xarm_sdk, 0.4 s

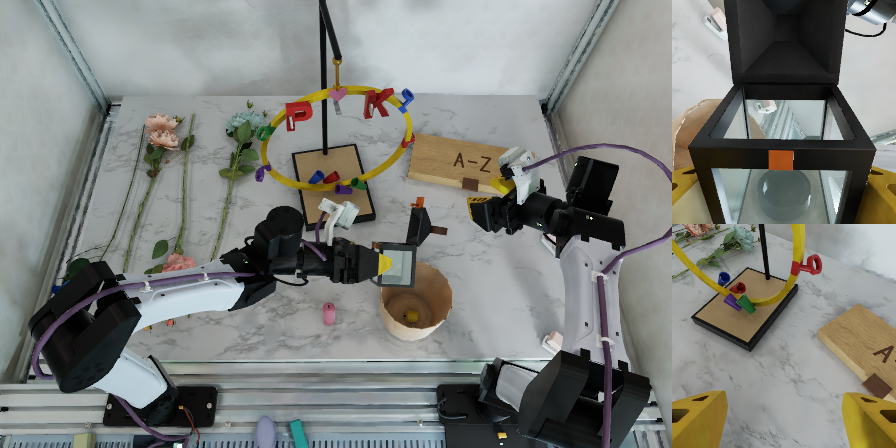R 318 -280 236, 66 58 -48, 65 -76 -2, 58. L 198 -91 208, 4 -99 -16, -53 -16 83, 61. Camera -158 -9 950, 50 -1 -87, -1 -100 1
right.set_servo_cartesian([318.2, -280.5, 235.6, -177.3, -61.1, 38.4])
right.set_gripper_position(529)
left.set_servo_cartesian([198.5, -91.0, 207.9, 101.1, -31.7, -3.4])
left.set_gripper_position(558)

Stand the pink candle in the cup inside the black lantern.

right.set_servo_cartesian([317.9, -280.3, 235.4, -177.3, -61.1, 38.4])
right.set_gripper_position(535)
left.set_servo_cartesian([277.6, 3.3, 207.3, 96.0, -72.0, 20.3])
left.set_gripper_position(190)
